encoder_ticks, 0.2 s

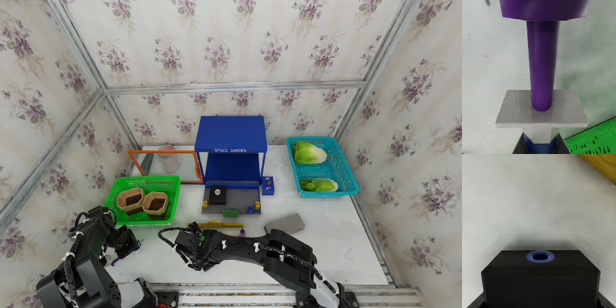R joints 73 125 91 -46 9 39, 158 117 19, 21 12 -97, 54 -84 1, 76. L joints 35 79 42 -53 10 -97, 181 396 49, 12 -13 -98, 75 66 0, 22. Camera -60 -4 860, 66 2 -75, 0 -100 -3
2879,3472,3084,1525,2145,2489,76,2445,2944,2525,1442,2157,950,22

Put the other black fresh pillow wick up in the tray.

2880,3461,3110,1487,2145,2489,68,2445,2944,2525,1442,2157,950,14
